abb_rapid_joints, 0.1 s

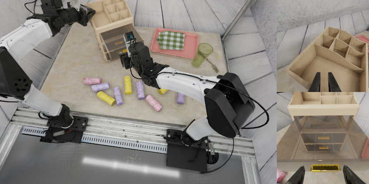R joints 51 91 56 12 16 6, 336 33 207, 77 51 -37, 55 -83 0, 68. L joints 0 92 76 -7 26 12, 484 228 292, 83 -45 -34, -48 -88 -2, 13. Camera -102 -77 708, 42 6 -91, 14 -99 0
T_ROB_R: MoveAbsJ [51.1,90.5,55.5,12.3,16.1,6.4], vmax, fine, tool0;
T_ROB_R: g_MoveTo 67.6;
T_ROB_L: MoveAbsJ [0.0,91.9,75.8,-7.2,25.9,11.9], vmax, fine, tool0;
T_ROB_L: g_MoveTo 12.8;

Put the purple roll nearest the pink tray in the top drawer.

T_ROB_R: MoveAbsJ [52.0,87.4,52.7,11.7,17.9,6.9], vmax, fine, tool0;
T_ROB_R: g_MoveTo 68.1;
T_ROB_L: MoveAbsJ [0.0,93.0,75.0,-8.8,24.9,11.8], vmax, fine, tool0;
T_ROB_L: g_MoveTo 11.9;
